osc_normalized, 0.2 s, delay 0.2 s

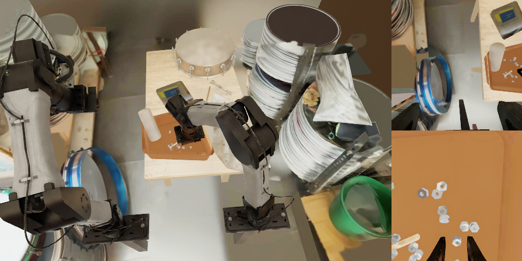R 311 -26 18, 21 4 -98, 18 -98 0, 26. L 277 274 306, 47 -1 -88, 0 -100 2, 92. Camera -174 -29 833, 54 -3 -84, -7 -100 -1

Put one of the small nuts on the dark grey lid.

[0.040, 0.007, 0.186, 0.024, -0.053, 0.031, 1.00, 0.000, 0.000, 0.000, 0.000, 0.000, 0.000, -1.00]
